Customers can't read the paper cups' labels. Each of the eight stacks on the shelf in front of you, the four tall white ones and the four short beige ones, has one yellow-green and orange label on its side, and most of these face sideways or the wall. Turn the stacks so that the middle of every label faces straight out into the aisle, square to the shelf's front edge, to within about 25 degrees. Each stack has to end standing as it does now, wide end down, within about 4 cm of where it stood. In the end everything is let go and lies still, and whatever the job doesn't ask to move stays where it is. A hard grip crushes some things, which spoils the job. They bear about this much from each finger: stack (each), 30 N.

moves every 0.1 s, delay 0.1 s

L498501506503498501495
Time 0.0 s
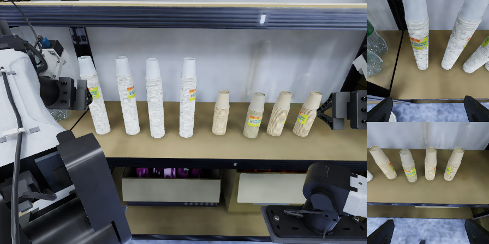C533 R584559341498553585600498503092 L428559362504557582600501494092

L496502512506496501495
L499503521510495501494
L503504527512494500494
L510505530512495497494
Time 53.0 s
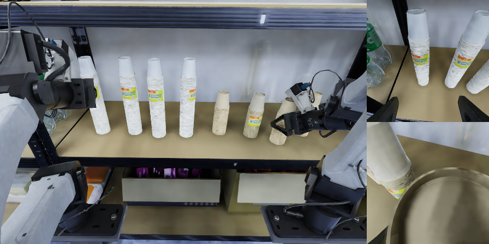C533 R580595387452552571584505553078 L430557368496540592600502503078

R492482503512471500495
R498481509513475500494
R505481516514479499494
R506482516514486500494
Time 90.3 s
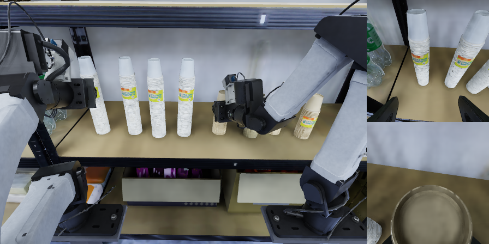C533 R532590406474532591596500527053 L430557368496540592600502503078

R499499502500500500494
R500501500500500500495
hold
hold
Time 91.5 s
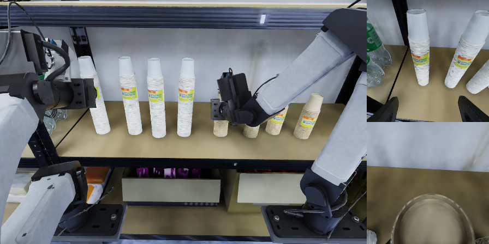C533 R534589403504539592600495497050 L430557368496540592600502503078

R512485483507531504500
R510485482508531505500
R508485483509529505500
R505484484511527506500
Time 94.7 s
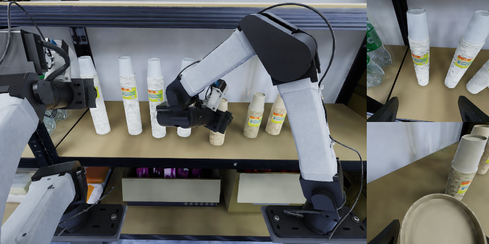C533 R533589392562534570574503433078 L430557368496540592600502503078

R502500499
R502501499
R501500499
hold
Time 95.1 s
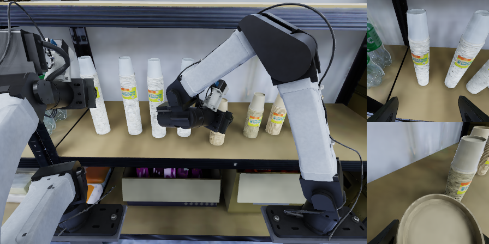C533 R533590392563533570574502433078 L430557368496540592600502503078

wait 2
R496499503500497501500
R493499505501493501500
R492496505500488499500
R493490504499485497500
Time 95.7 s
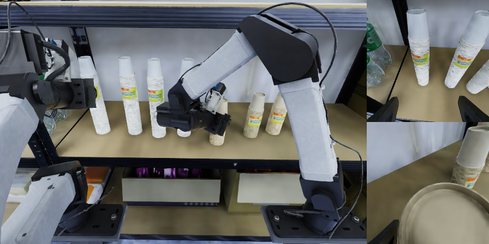C533 R531593393557534575577509437078 L430557368496540592600502503078

R496486502497483494500
R500487500496482491500
R501489498495481488500
R501491498494480487500
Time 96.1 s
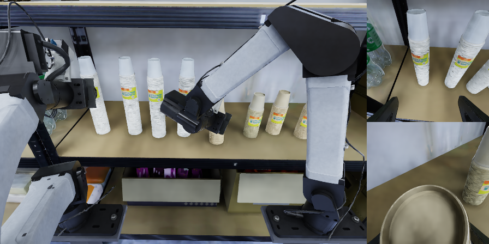C533 R528589395542531585586516451078 L430557368496540592600502503078

R500494498494478487500
R498496498494477488500
R497500497493474487500
R495502498494472487500
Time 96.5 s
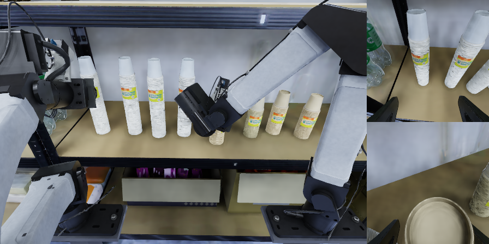C533 R528586393525528593595514471078 L430557368496540592600502503078

R495504499494470488500
R493506499494469488500
R489506498495468490500
R486505497497467492500
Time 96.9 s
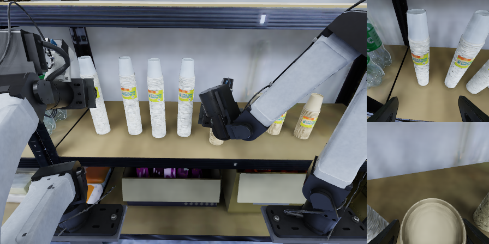C533 R529587392503528596600506495078 L430557368496540592600502503078

R484504497497466494500
R482504496498466494500
R480502495499465496500
R479502493499464497500
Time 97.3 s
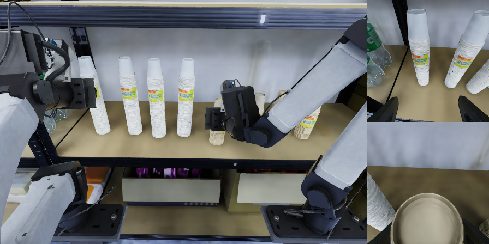C533 R528589392480530593598501521078 L430557368496540592600502503078

R480501491499464498500
R479498490500464499500
R479496488501464500500
R480496487502464501500
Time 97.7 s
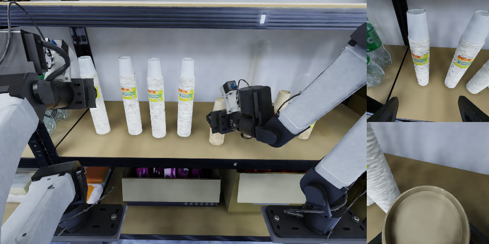C533 R528591391457533584589499546078 L430557368496540592600502503078

R481496486502464501500
R481496485501464501500
R482497484501464500495
R483495486501464501495
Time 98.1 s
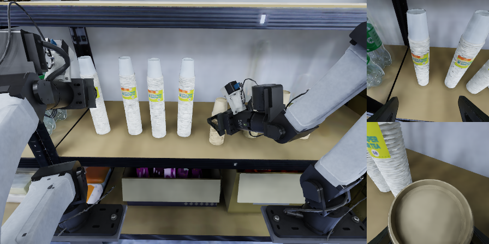C533 R527592388437535569574499568076 L430557368496540592600502503078

R486488495503469502494
R490484502505474503494
R491484502505481504494
R491487499504486504494
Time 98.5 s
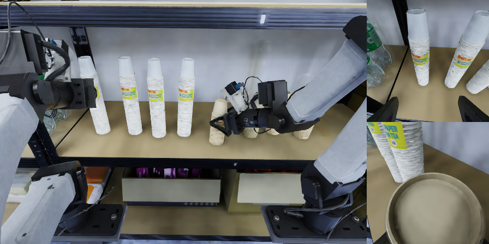C533 R526592388424535555558498581068 L430557368496540592600502503078

R492490497502489503494
R494491499502492503494
R495490501502494503494
R495491502502495503494
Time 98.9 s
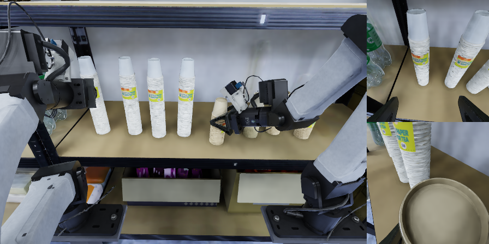C533 R525591387421534551554498584059 L430557368496540592600502503078

R496492501502496503494
R498495500501497502494
R499497500500498501494
R499498500500499500495
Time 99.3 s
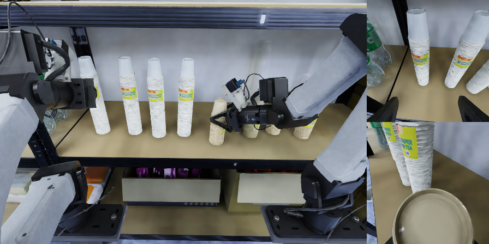C533 R525589388419532549551498586051 L430557368496540592600502503078

hold
hold
hold
R503497503498506500507
R505494506497511500500
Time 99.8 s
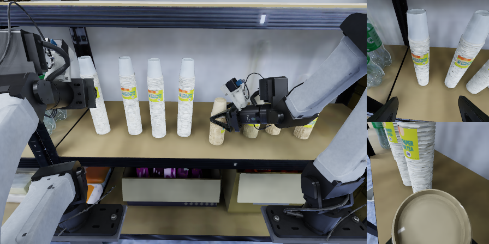C533 R524589387419532548551499586051 L430557368496540592600502503078

R508487511498520500500
R510481514501526501500
R512483515501529502500
R515491514500531502500
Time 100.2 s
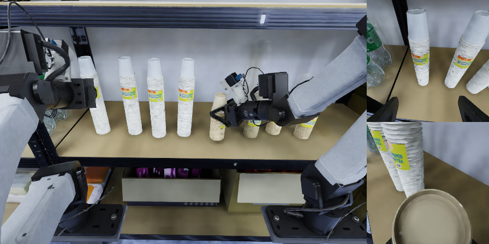C533 R525583391428531562564497577051 L430557368496540592600502503078

R518501512498532502500
R520505512497533502500
R522505512497534502500
R523504513498534502500
